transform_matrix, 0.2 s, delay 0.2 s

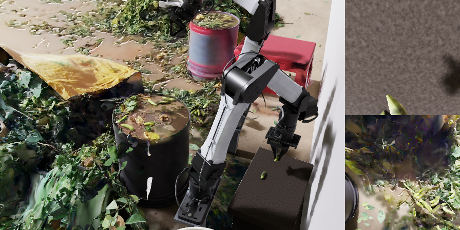R 273 -274 504, 47 0 -88, 0 -100 0, 95. L -194 -27 215, 3 6 -100, -99 13 -2, 10. Camera -196 923 1048, 30 -74 -60, -93 -38 0
right matrix: 0.881 0.003 0.474 0.273 0.003 -1.000 0.000 -0.274 0.474 0.002 -0.881 0.504; gripper: 0.095
left matrix: -0.126 -0.992 0.029 -0.194 -0.990 0.128 0.059 -0.027 -0.062 -0.021 -0.998 0.215; gripper: 0.010

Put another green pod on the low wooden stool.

right matrix: 0.881 0.003 0.473 0.273 0.003 -1.000 0.000 -0.274 0.473 0.001 -0.881 0.504
left matrix: -0.102 -0.995 0.012 -0.203 -0.995 0.102 0.011 -0.035 -0.013 -0.011 -1.000 0.176; gripper: 0.009
